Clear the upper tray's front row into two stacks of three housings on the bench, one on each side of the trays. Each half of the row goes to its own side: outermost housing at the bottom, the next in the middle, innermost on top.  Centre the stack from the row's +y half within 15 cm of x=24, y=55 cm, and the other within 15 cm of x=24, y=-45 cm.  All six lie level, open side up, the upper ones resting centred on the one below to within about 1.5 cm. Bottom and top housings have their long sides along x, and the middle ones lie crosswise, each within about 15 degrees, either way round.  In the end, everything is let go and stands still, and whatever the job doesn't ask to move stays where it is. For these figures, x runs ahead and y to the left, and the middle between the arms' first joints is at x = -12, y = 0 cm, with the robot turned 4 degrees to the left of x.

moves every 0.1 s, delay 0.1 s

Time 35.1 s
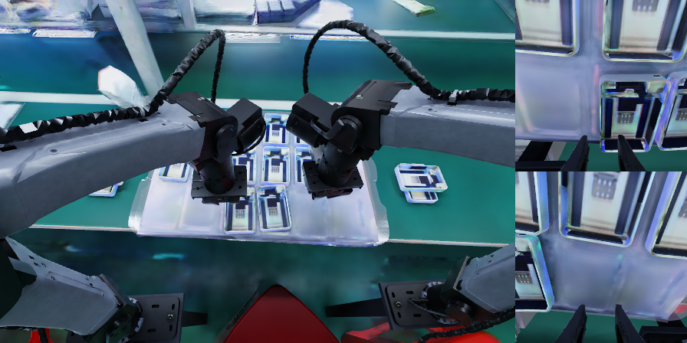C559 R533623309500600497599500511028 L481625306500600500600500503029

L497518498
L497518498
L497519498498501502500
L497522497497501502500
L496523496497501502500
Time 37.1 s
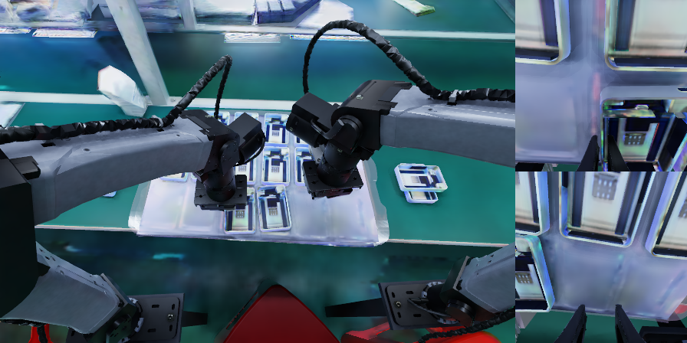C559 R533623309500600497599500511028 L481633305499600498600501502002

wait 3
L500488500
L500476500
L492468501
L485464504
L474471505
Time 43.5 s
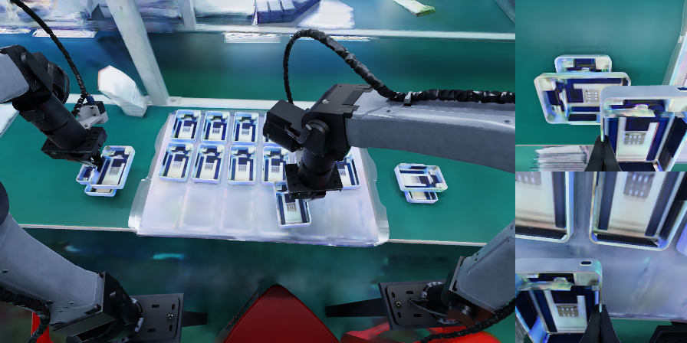C559 R529625308503600494600497506002 L406622328500600500600500497002

R534490505503498503499 L488504501
R532490508504498504499 L487504502
R532490509505498504499 L487504501
R533491508505498504499 L487504502
R533492509505498504499 L487505501
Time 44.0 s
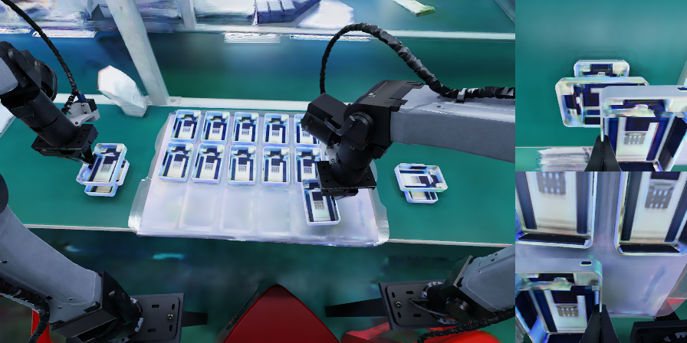C559 R544625309503600493600497503002 L401622330499600500600501497002

R533492510505498503499 L488506501
R533493511505498503499 L488507501
R533493511505497503499 L489508501
R534494511505497503499 L489508501
R533493511505497502499 L491508501
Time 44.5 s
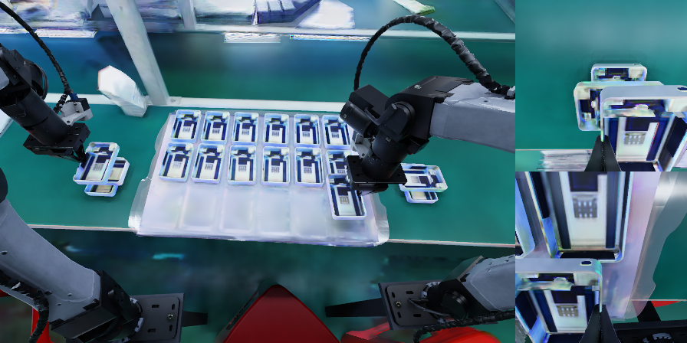C559 R559624312501600493600499498002 L396623331499600499600501497002

R533494511505497502499 L492508501
R533494512505496502499 L494509500
R534494511505496502499 L495510500
R534494513505496501499 L496512501
R534494513505496501499 L497513501
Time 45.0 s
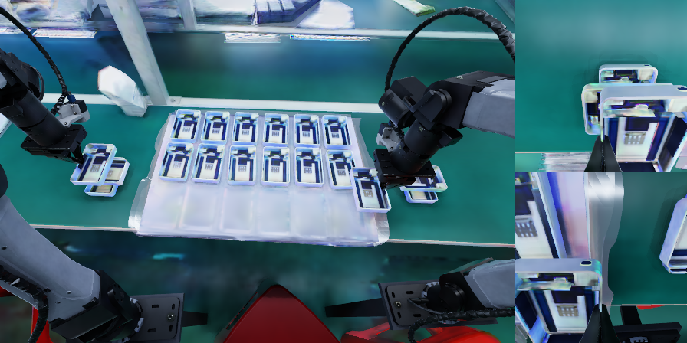C559 R573624316500600493600500495002 L394625331500600498600500496002

R531494513505496501499 L497514501
R527494512505496501499 L498514500
R522494512505495501499 L499515498
R513494510505495500499 L500514497
R511494511505496500499 L500514496
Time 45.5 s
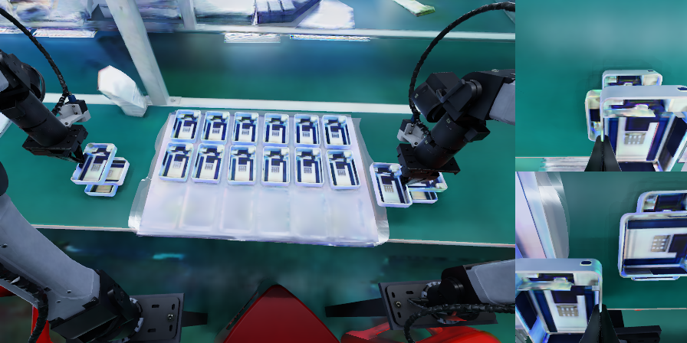C559 R584624318499600493600501494002 L393626332499600500600501496002

R509494512505496500499 L500514496
R511494513505497500499 L500514496
R510494513505498500499 L501514496
R510494513505498500499 L500513496
R509494513505498500499 L501513496
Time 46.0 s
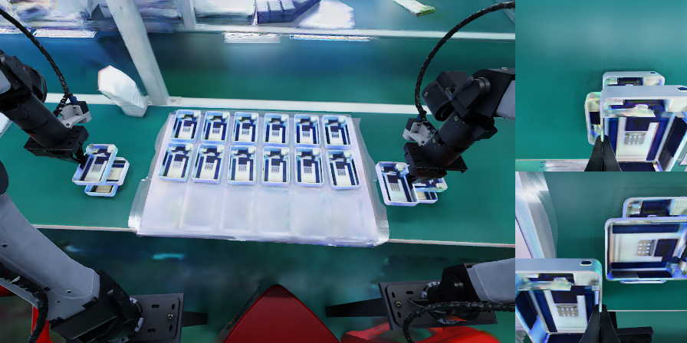C559 R587624319499600493600501494002 L393627332499600500600501496002

R510494513505498500499 L501513496
R507494512505497500499 L501513495
R505493511505497500499 L501513495
R502493510506497500499 L501512495
R502493510506498500499 L501511496
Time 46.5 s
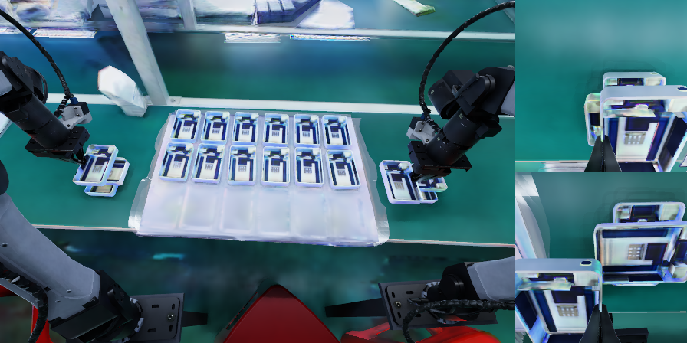C559 R589624320499600493600501495002 L393627332499600500600501496002

R502494510505498500499 L501511496
R502494509505498500499 L500510496
R501494509505498500499 L500506498
R501495506504499500499 L499502499
R500496504
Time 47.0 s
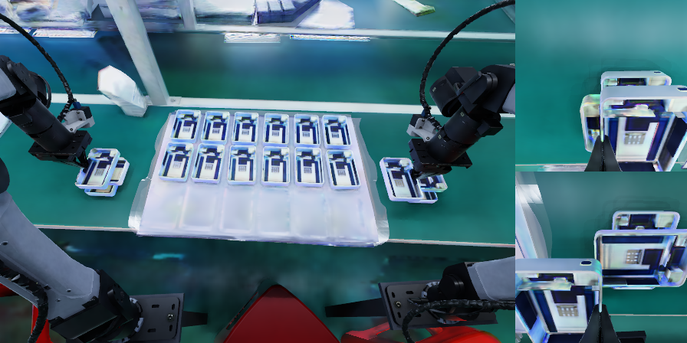C559 R590623322499600495600501497002 L393630331500600498600500496002

R500496502
R500497501
R500497500
hold
hold
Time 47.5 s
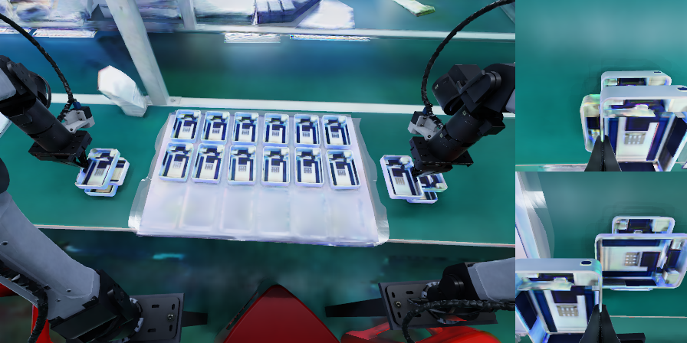C559 R590622323499600498600501497002 L393630331500600498600500496002

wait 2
R510501502 L500495500500500500529
R521501505 L500489500500500500529
R529501507 L500482500500500500520
R530503508 L501476500
R529506507497497501499 L500471501501501500516
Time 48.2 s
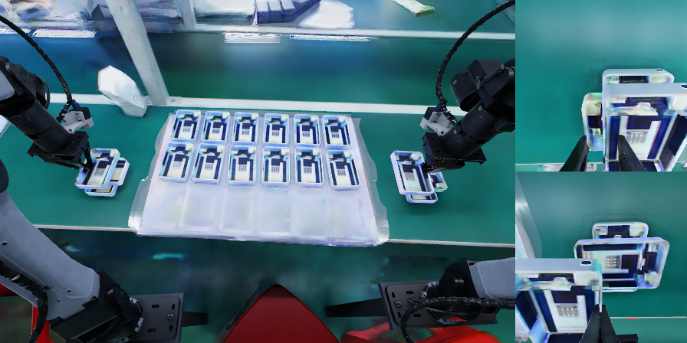C559 R598621325499600500600501493002 L393629331500600497600500496030

R528508506497496501499 L499468500501501500516
R518508503497496501499 L500473499501501500509
R514510503497496501499 L500472499501501500517
R513512504497496501499 L501471498501501500516
R512512505497497501499 L500471499502501501508
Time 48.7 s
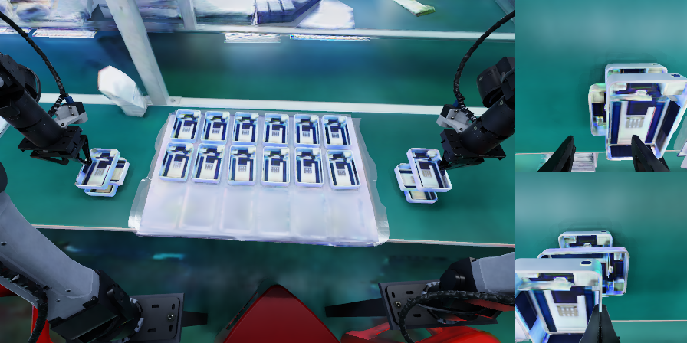C559 R608622327500600499600500495002 L392624331501600496600499496061

R510515503498498501499 L500471499502501501516
R506515503 L500471498502501501516
R504516502 L500469499502501501509
R501516499497499502499 L500472499
R499518497496499502499 L501473498502501501516
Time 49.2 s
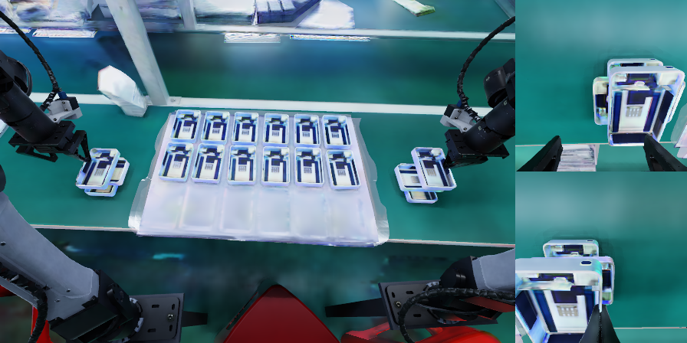C559 R612624329500600501600500496002 L391621330501600496600499496077

R497519496496499502499 L501473498502501501516
R497521495496500502499 L500471498502501501508
R496523494496500502499 L499470499503501501500
R496521494495500502499 L500474499
R497517494496500502499 L502478498
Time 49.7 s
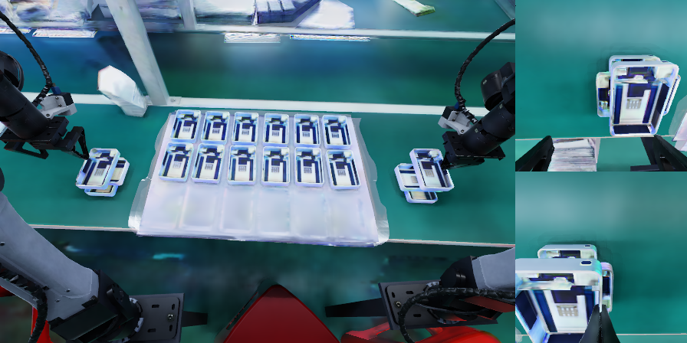C559 R612626330500600501600500496002 L390617330501600496600499496092

R497515494496500502499 L504480499
R496513494496500502499 L504480500
R496513493495500502499 L503480500503501501500
R496513493495500502499 L503480501503500501500
R496512493496500502499 L503482501503500502500
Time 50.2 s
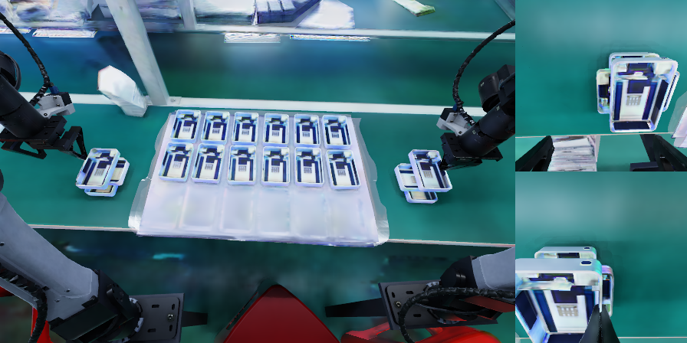C559 R612628329500600500600500496002 L390616329501600496600498496092

R497507495497500502499 L503486501
R498503499 L503493500
L502499501
L501502501
L500502502
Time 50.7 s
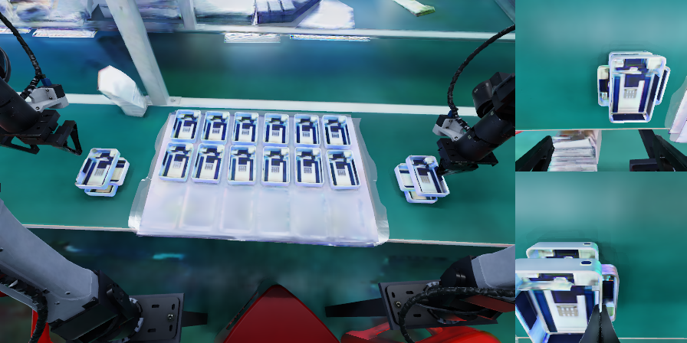C559 R611630328499600497600501496002 L390612329500600499600500496092

L500502502
L500502501
L500503501
L500503501
L500503501
L500503500
L499503500
L499503500
L499503500
R501487500501500499529 L499503500
R501474500501500499529 L499503500
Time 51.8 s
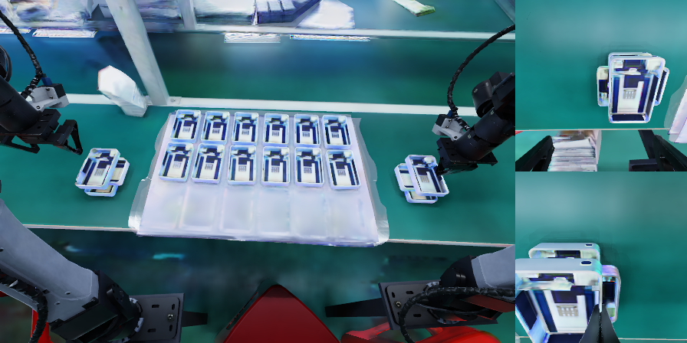C559 R611630328498600497600502496011 L390612329500600498600500496092

R503464498500500499540 L500503500
R505458494500500499532 L500502500
R506457487499500499540 L500502500
R508456482499500499538
R505467483499499499523
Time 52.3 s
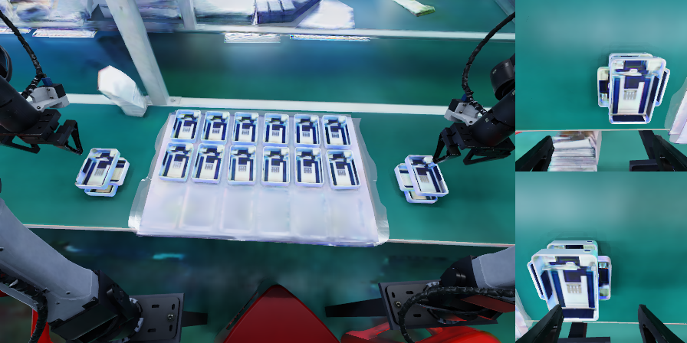C559 R613617330497600498600502495085 L390612330500600498600500496092

R502480486499499499507
R499490488
R500493491
R501493494
R501493495
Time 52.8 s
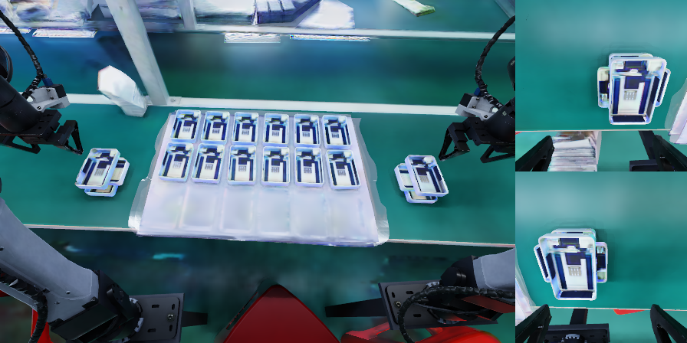C559 R613614328497600497600503496092 L390612330500600498600500496092

R501494496
R502495497
R502497498
R502500498
R502501499
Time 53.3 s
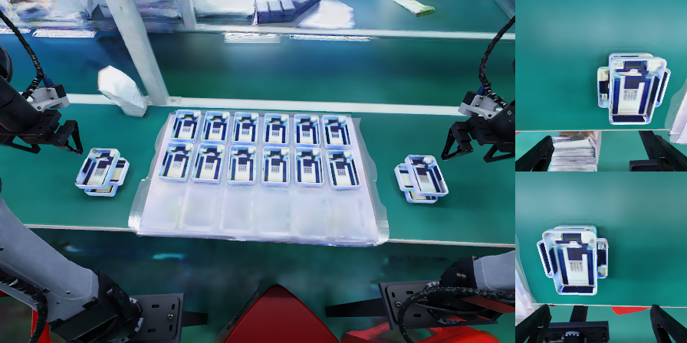C559 R613612327497600498600503496092 L390612330500600498600500496092

R502501500
hold
hold
hold
hold
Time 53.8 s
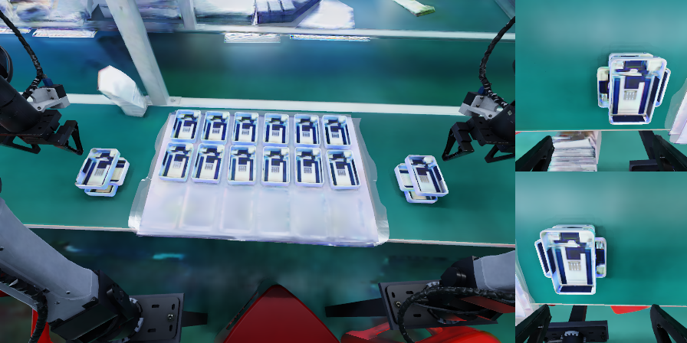C559 R613612326498600498600502496092 L390612329500600498600500496092

hold
hold
hold
hold
hold
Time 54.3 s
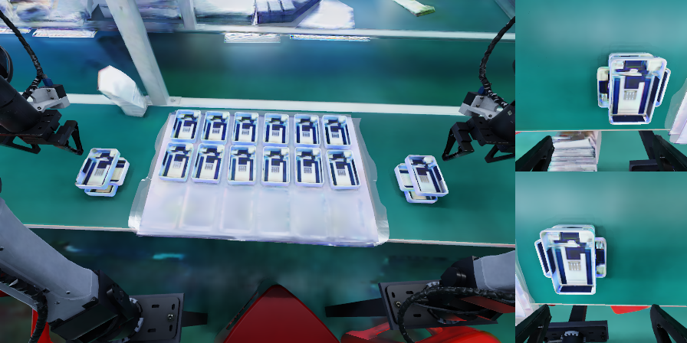C559 R613612326498600498600502496092 L390612329500600498600500496092

hold
hold
hold
hold
hold
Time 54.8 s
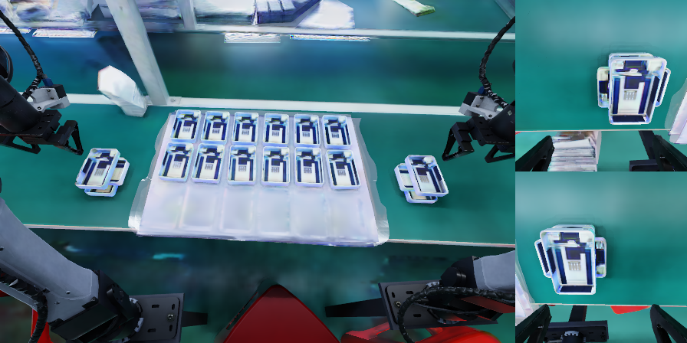C559 R613612326498600498600502496092 L390612329500600498600500496092

done
